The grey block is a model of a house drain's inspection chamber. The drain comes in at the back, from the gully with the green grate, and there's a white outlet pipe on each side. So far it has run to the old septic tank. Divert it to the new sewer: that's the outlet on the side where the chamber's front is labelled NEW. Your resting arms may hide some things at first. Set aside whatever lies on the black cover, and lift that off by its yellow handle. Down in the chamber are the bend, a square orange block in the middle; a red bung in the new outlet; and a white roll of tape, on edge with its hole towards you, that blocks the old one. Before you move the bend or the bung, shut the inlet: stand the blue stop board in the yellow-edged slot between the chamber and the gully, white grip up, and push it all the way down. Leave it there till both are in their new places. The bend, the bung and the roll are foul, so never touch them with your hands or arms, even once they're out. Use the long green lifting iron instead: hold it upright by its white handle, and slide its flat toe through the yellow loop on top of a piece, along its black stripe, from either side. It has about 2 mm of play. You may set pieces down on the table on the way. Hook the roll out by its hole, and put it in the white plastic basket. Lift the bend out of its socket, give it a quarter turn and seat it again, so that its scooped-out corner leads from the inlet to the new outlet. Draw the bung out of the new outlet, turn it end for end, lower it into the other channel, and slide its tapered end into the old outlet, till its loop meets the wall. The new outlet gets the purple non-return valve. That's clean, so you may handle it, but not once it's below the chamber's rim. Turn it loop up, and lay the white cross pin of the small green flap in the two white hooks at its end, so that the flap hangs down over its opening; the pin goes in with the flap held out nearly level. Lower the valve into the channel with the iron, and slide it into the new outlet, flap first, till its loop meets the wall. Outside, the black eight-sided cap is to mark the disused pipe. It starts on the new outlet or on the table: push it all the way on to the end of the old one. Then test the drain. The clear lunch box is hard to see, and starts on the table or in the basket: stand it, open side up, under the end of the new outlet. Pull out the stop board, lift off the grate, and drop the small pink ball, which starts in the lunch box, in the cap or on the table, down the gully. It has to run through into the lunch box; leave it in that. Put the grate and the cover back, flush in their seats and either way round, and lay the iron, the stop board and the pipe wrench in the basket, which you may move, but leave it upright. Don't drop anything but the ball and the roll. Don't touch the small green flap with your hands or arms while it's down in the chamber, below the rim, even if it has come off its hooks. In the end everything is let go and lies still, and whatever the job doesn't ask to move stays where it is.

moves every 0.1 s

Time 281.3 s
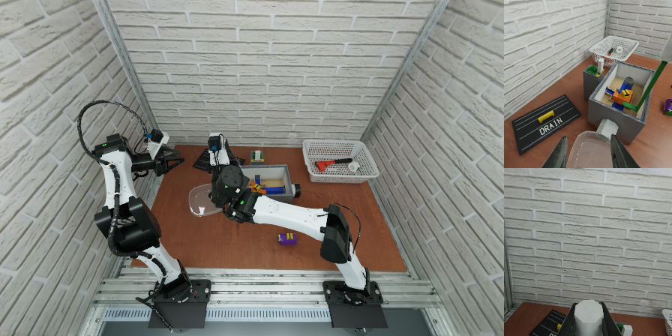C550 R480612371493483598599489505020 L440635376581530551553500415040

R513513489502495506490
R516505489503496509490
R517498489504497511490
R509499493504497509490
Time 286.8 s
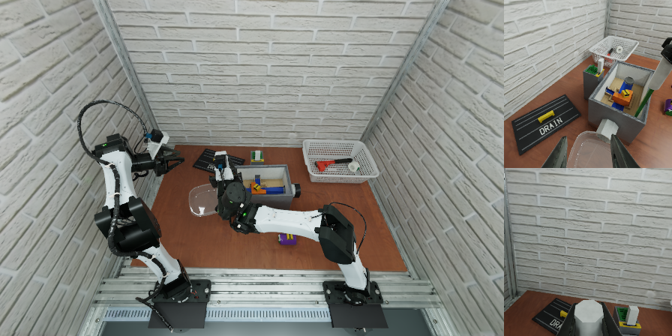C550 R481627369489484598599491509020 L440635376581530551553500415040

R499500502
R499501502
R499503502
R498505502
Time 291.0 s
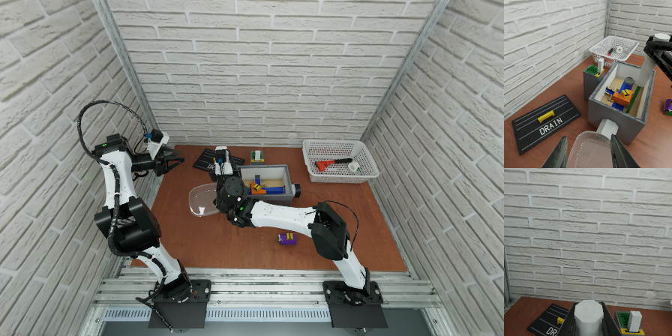C550 R481627376494482598600493505020 L440635376581530551553500415041

R502500511
R502500511501502501490
R503499510501502501490
R503499509501502501490
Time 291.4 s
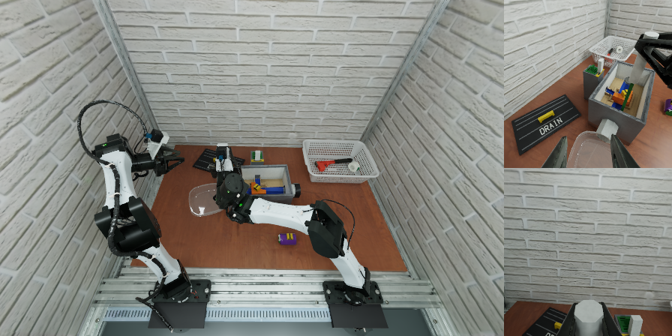C550 R482627379497482598600494502020 L440635376581530551553500415041

R502499505
R501499502
hold
hold
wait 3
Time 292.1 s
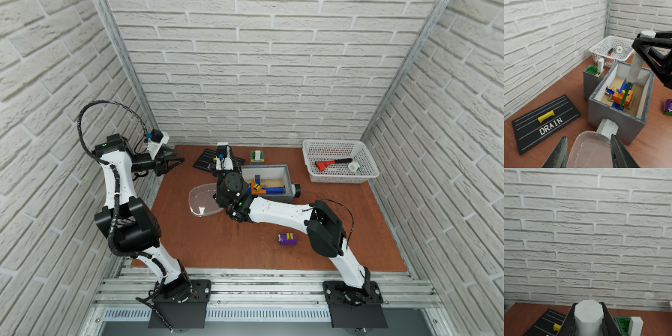C550 R482627380497481598600495502020 L440635376581530551553500415041

hold
R508494498
R515487496500501501490
R518488497
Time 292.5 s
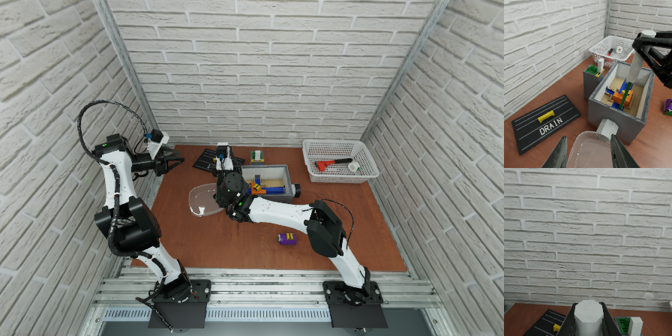C550 R482627380497481598600495502020 L440635376581530551553500415041

R522488498500502500490
R522494501499502499490
R520499502498503497490
R518500503498503497490
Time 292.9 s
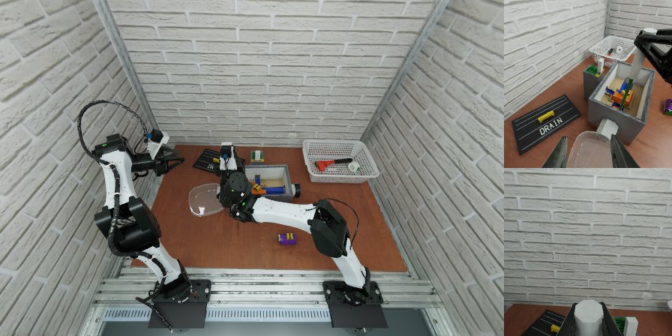C550 R485627380498481598600495501020 L440635376581530551553500415041

R516499504498503497490
R515499504498503496490
R515499504498503496490
R514500503498503496490
R514500503498503496490
R514500503498503496490
R514500503498503496490
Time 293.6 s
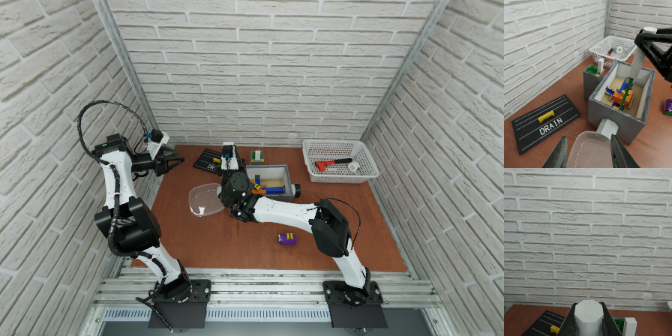C550 R487626381498481598600496501020 L440635376581530551553500415041

R512500503498503496490
R507501502498503496490
R502502499498502497490
R499502498
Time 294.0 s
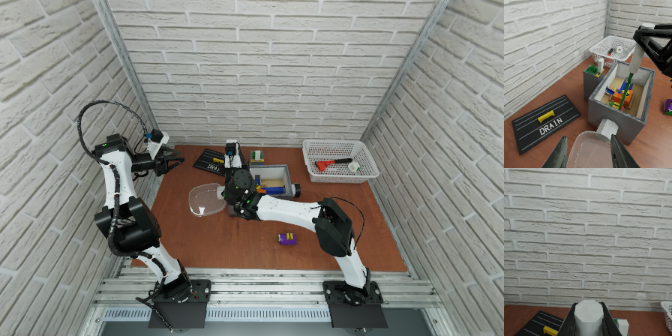C550 R489626382500482598600494499020 L440635376581530551553500415041

R499502498
R499501498
R499501498
R499501498
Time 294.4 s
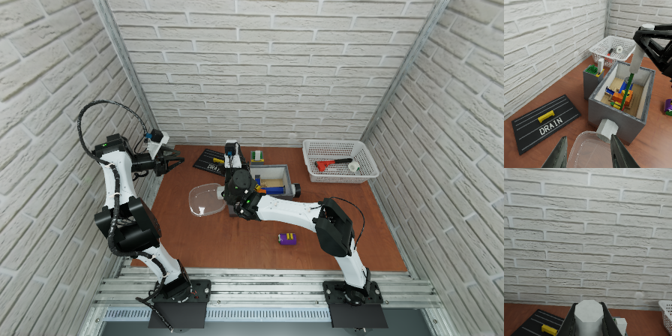C550 R489626382500482598600493498020 L440635376581530551553500415041

R499500498
R498500499
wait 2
R500497499
R502495499
R504491498501500501490
R506487498501500503490
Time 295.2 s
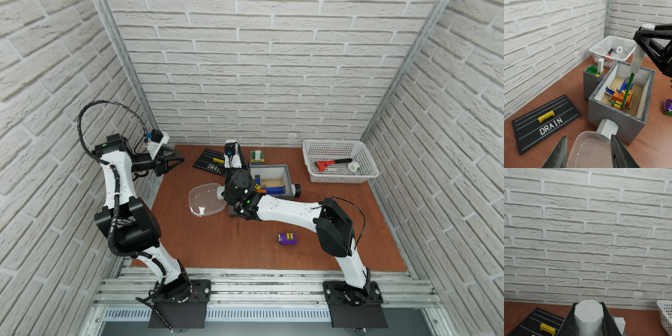C550 R490626382501483599600491498020 L440635376581530551553500415041

R508482497502500504490
R510478496503499506490
R509468494504498506490
R507459493504497506490
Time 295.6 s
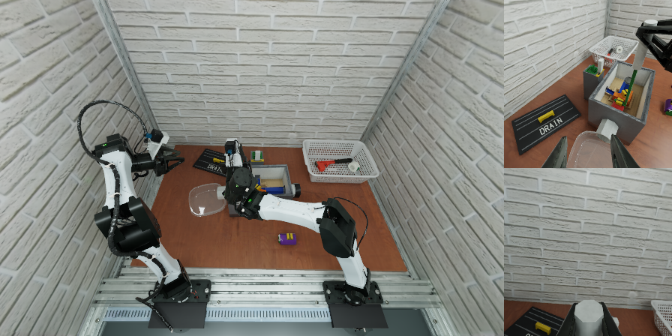C550 R491624381502484599599489497020 L440635376581530551553500415041

R504447490505495505490
R502436488506494505490
R503428488507493505490
R503427488507493504490
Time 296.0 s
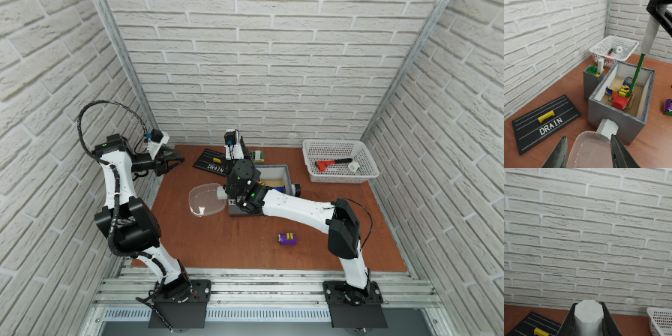C550 R492613380501484599599487497020 L440635376581530551553500415041

R502433489508492505490
R500440489508491506490
R497455491507491506490
R495465492507491507490
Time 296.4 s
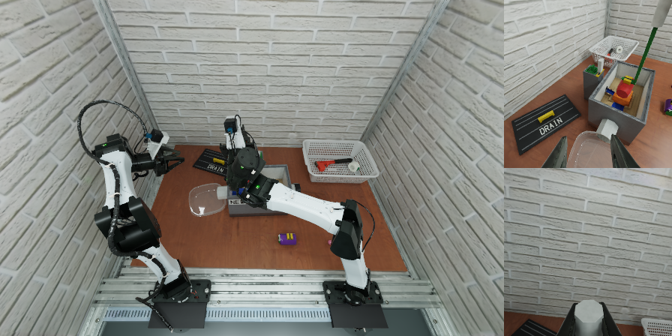C550 R493602379499482598599484498020 L440635376581530551553500415041

R495471492507491508490
R496473492507492510490
R497472492507492511490
R498472492507492511490
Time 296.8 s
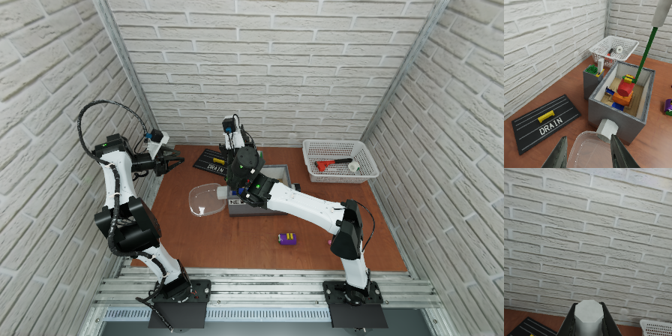C550 R493602379498483598598481499020 L440635376581530551553500415041

R498471492507492512490
R499473492507493511490
R501476493506495511490
R503482495504497509490
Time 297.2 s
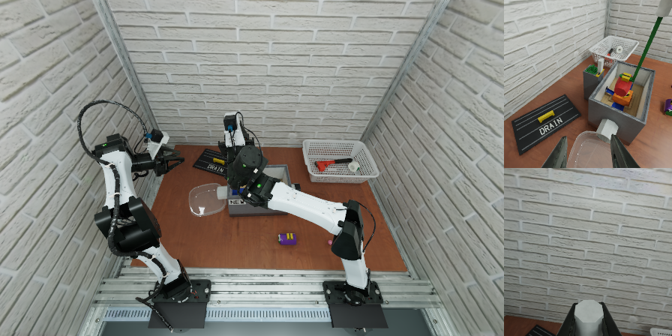C550 R492597378494478597599488504020 L440635376581530551553500415041

R502490498502499506490
R501498500
R499503501
R498506502
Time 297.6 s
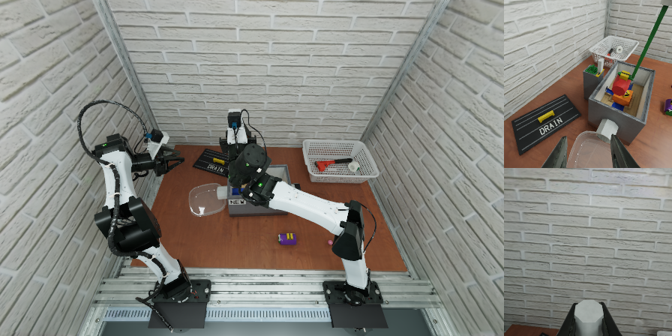C550 R492594377494476597600493504020 L440635376581530551553500415041

R498506501
R498506501
R498505501
R498505501
R499505501
R499505502
R499505501
R499505501
R499505501
R499505501
R499505501
R499505501
R499505501
R499504501
R499504501
R499503501
R499503501
R499502501
R499502501
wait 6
R501493502500495500490
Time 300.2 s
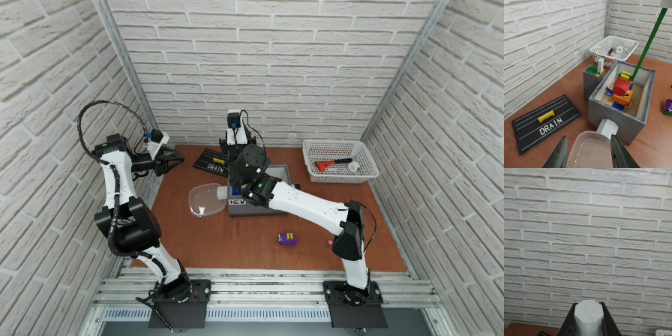C550 R492595377494477597600492504020 L440635376581530551553500415041

R502485503500490501490
R501472499500482501490
R505455494501476503490
R510441486501472506490
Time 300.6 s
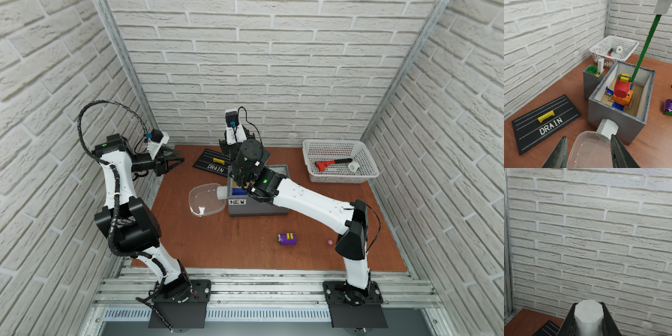C550 R489596379479482596597487519020 L440635376581530551553500415041

R512432479502469509490
R512432473502468510490
R510439470501468509490
R508447468500468507490
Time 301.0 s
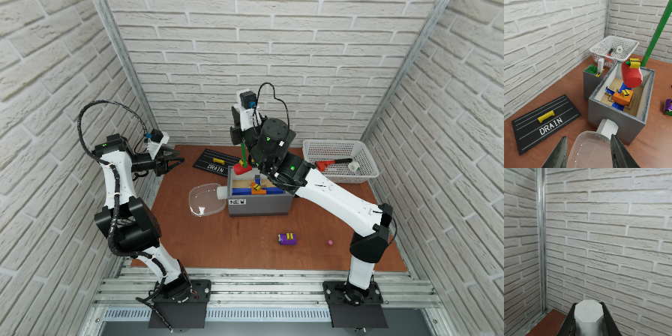C550 R492581374454481587589492545020 L440635376581530551553500415041

R508453467500468506490
R510455464500468506490
R513454461501469507490
R516452456501469508490
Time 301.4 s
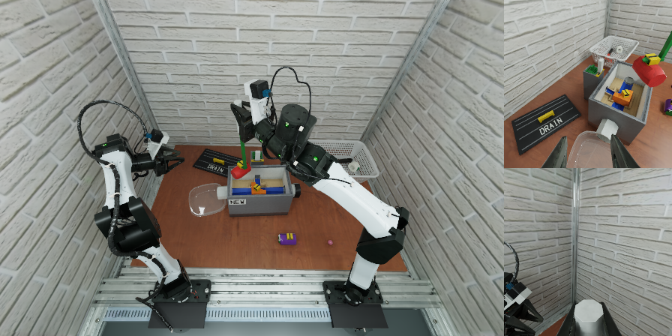C550 R491575368431485571572494569020 L440635376581530551553500415041

R518451452501469509490
R521452449502469510490
R523453447502469510490
R522461448501470509490
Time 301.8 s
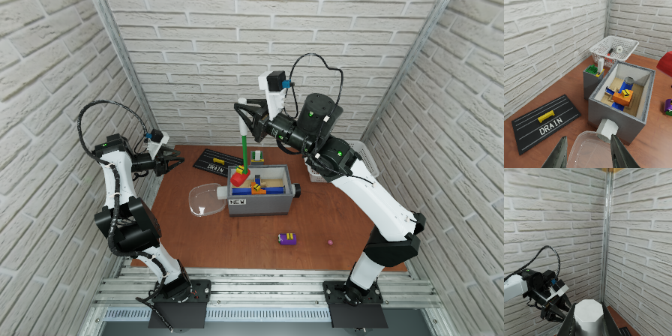C550 R494568357415484549550499586020 L440635376581530551553500415041

R519469449500470507490
R520469449502471508490
R521470450503473509490
R522474450503474509490
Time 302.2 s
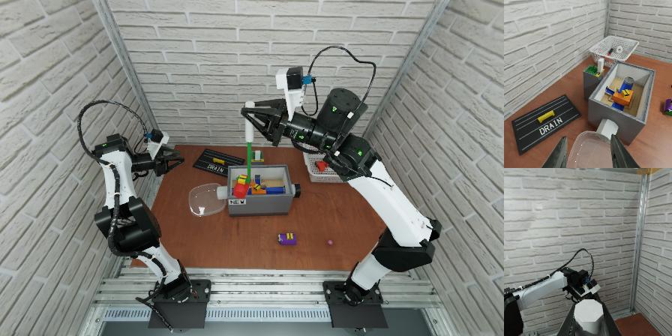C550 R498565345405482525525503597020 L440635376581530551553500415041

R524474450504474509490
R526476449504474509490
R528478448504475509490
R528482449503476508490
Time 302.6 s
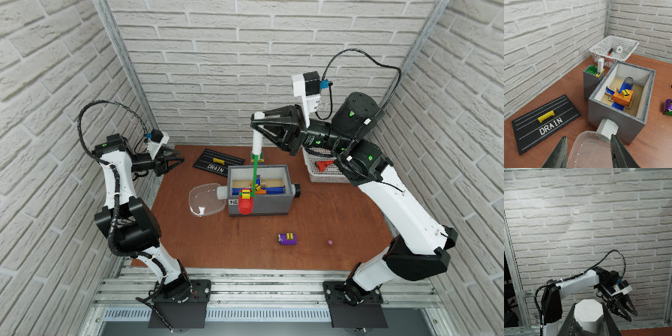C550 R503564333402479501500505600020 L440635376581530551553500415041

R528484451503477508490
R528487453503479507490
R528491456503480507490
R529495456502481506490
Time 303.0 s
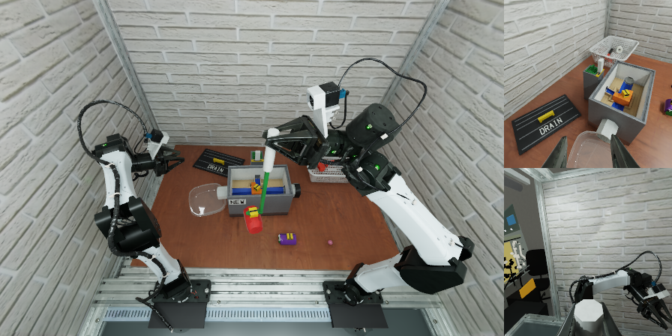C550 R510564320405476480478506597020 L440635376581530551553500415041

R530497456502481506490
R530497457502482506490
R530496459502484506490
R526491466502489506490
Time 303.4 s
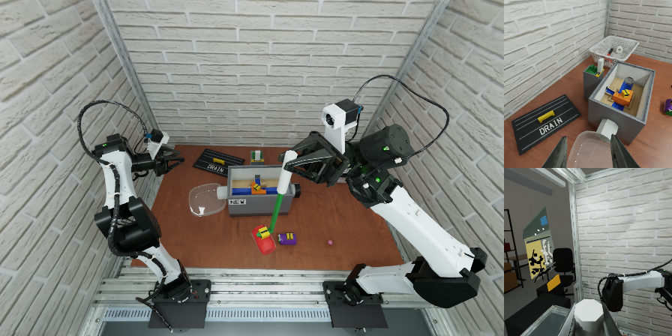C550 R517567307411474462459505591020 L440635376581530551553500415041

R523488473501492505490
R515487484500497504490
R508491493498499503490
R502495501497501501490
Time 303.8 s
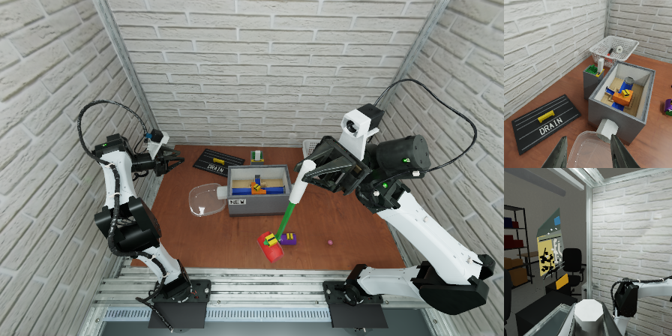C550 R522565301415472455453500588020 L440635376581530551553500415041

R500497505496502501490
R499497507496503501490
R498497507496503501490
R498497506496503501490
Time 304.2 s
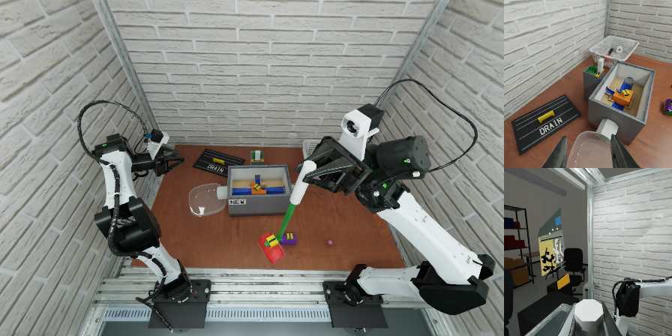C550 R522565300415473455453500588020 L440635376581530551553500415041

R499497506497503501490
R499497506497503501490
R499498505498502501490
R499499504
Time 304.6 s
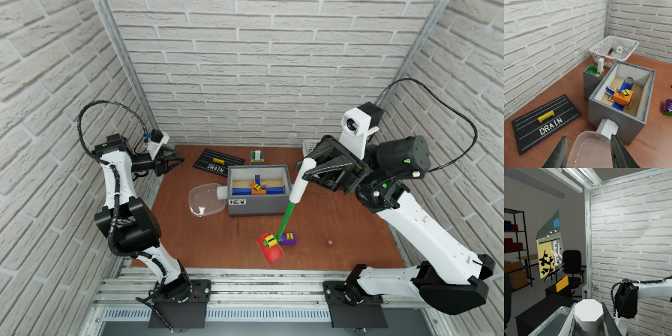C550 R522564301415471457454502589020 L440635376581530551553500415041

R499500503
R499500501
hold
hold
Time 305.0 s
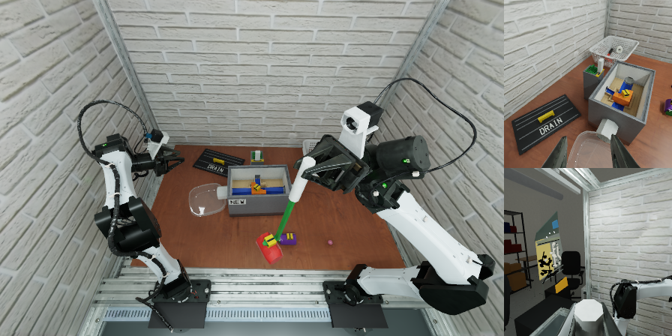C550 R522564302415470457455502589020 L440635376581530551553500415041

hold
L512491497501502501500
L523483494502504501500
L534475492503507501500
L542469491504509501500
L540467491504508501500
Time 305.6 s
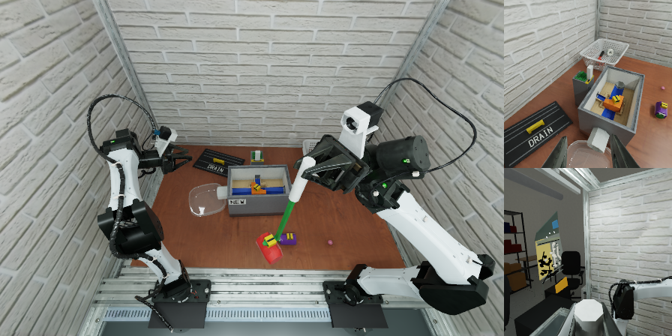C550 R522564302415470457455502589020 L449631374585530544547499412041

L535469492503507500500
L533471491503507500500
L533471490503507500500
L535471487503508500500
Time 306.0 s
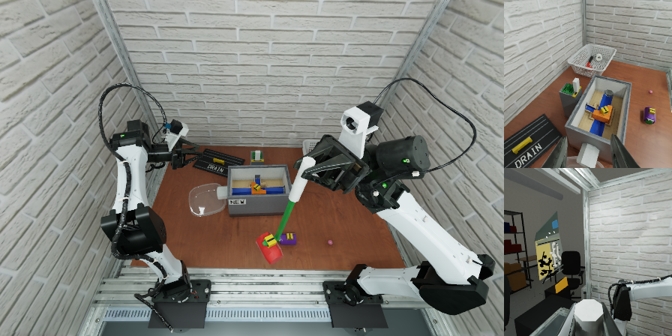C550 R522564302414470457455502589020 L460624373588529537539499408041

L535470485503508499500
L533470484503507499500
L532471482503507499500
L532470481503507499500
